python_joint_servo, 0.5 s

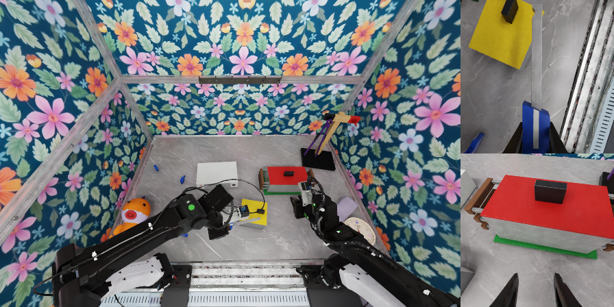R joints 20 48 14 1 6 5, 272 -228 105, 80 17 -57, 21 -98 0, 36. L joints -53 69 57 -56 10 22, 141 77 159, 8 -39 -92, -97 -23 1, 25. Camera -44 63 804, 63 0 -77, 0 -100 0
right.servo_j([0.349, 0.846, 0.250, 0.014, 0.109, 0.085])
right.gripper.move(0.036)
left.servo_j([-0.923, 1.197, 0.990, -0.973, 0.169, 0.382])
left.gripper.move(0.025)

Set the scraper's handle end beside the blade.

right.gripper.move(0.037)
left.servo_j([-0.982, 1.138, 1.015, -0.990, -0.055, -0.110])
left.gripper.move(0.000)
